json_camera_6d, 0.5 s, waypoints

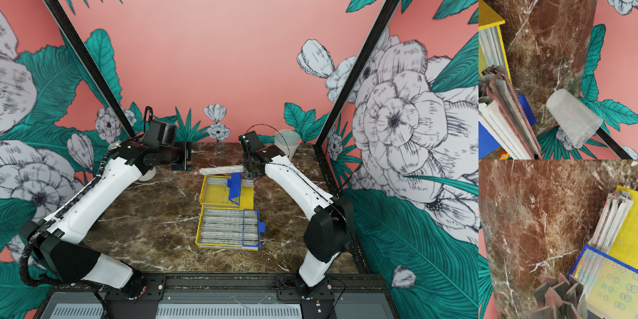R 37 35 758, -15 16 98, 9 99 -14, 8. L -174 -10 685, 41 2 91, -1 -100 2, 60. Camera 799, 1 -64 -77
{"right": {"position": [0.037, 0.035, 0.758], "rotation": [0.984, -0.066, 0.163, 0.090, 0.986, -0.143], "gripper": 0.008}, "left": {"position": [-0.174, -0.010, 0.685], "rotation": [-0.914, 0.013, 0.406, -0.005, -1.000, 0.022], "gripper": 0.060}}

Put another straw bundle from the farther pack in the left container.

{"right": {"position": [0.022, -0.012, 0.745], "rotation": [0.972, -0.006, 0.235, 0.000, 1.000, 0.023], "gripper": 0.004}, "left": {"position": [-0.167, -0.012, 0.673], "rotation": [-0.894, -0.020, 0.448, 0.014, -1.000, -0.017], "gripper": 0.061}}
